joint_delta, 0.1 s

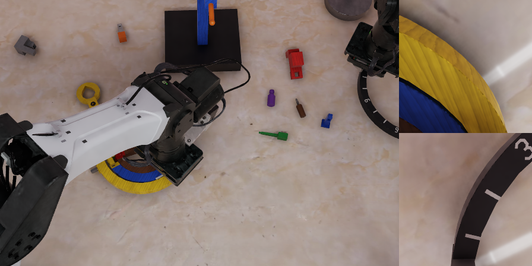R joints 1 129 103 -57 5 28, 461 -320 52, 14 -7 -99, -49 -87 0, 13. L joints -43 118 82 -56 1 -2, 270 51 29, -2 1 -100, -65 -76 1, 48. Camera -6 -1 845, 39 0 -92, 0 -100 0

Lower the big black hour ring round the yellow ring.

R502491517479506502488 L430471506476496523489
